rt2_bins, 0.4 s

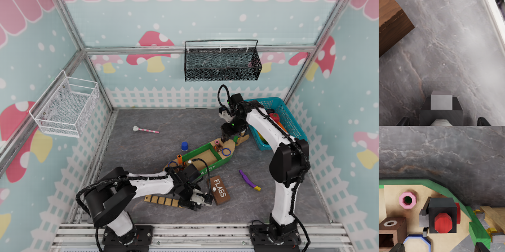R 426 -150 153, 23 14 -96, 49 -87 -1, 56. L 124 16 27, -16 -46 -87, -93 36 -1, 54. Camera -118 47 886, 63 0 -78, 0 -100 0

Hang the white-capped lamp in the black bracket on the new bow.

0 128 128 128 128 128 128 99 128 128 128 128 128 128 220
